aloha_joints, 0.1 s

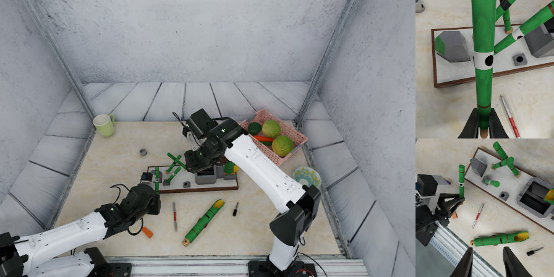R joints 42 100 110 -76 -12 13, 271 -16 269, 16 42 -89, 54 -79 -27, 34. L joints -44 64 27 -11 -18 -30, 248 137 92, 67 -23 -70, -18 -97 15, 13. Camera -127 -64 881, 65 0 -76, -1 -100 0
[-0.760, 1.117, 0.479, -0.191, -0.309, -0.521, 0.14, 0.736, 1.744, 1.927, -1.331, -0.212, 0.225, 0.37]

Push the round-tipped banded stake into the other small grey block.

[-0.889, 1.130, 0.467, -0.008, -0.396, -0.529, 0.00, 0.736, 1.744, 1.927, -1.331, -0.212, 0.225, 0.37]
